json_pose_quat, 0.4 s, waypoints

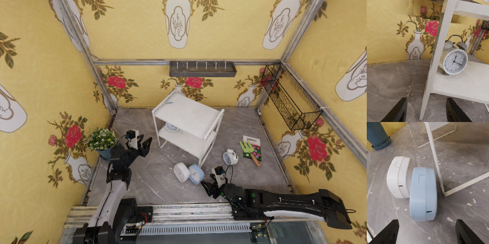R 140 -81 90, 64 63 -44, 58 -77 -27, 68. L 315 239 226, 88 -46 -11, -44 -89 15, 51. Camera -130 61 894, 64 -2 -77, -2 -100 1
{"right": {"position": [0.140, -0.081, 0.090], "rotation": [0.273, -0.825, -0.200, -0.453], "gripper": 0.068}, "left": {"position": [0.315, 0.239, 0.226], "rotation": [0.207, 0.736, -0.121, 0.634], "gripper": 0.051}}

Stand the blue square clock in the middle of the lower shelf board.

{"right": {"position": [0.150, -0.061, 0.075], "rotation": [0.271, -0.824, -0.205, -0.453]}, "left": {"position": [0.315, 0.240, 0.243], "rotation": [0.206, 0.720, -0.121, 0.652], "gripper": 0.050}}
